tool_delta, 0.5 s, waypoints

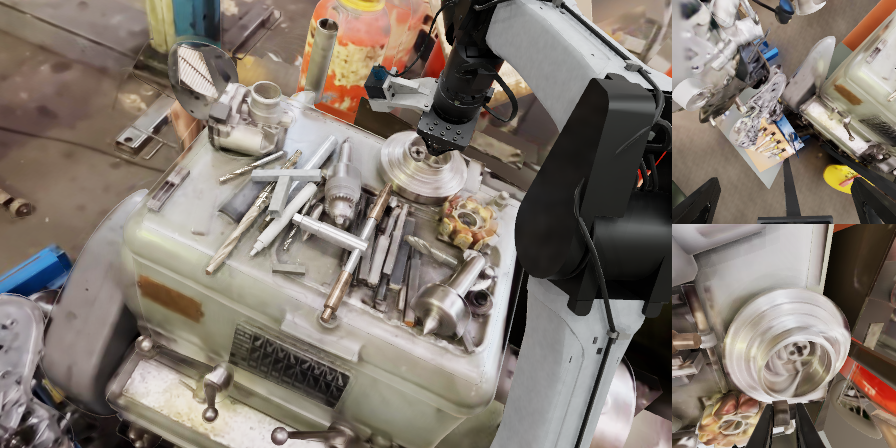R 226 448 481, 12 97 22, 36 -25 90, 18. L -328 254 110, -11 89 45, 96 -2 29, 94. Camera 558, 14 80 58, 98 -18 0

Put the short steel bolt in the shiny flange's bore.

R497518508501504485482 L500500500500500500501
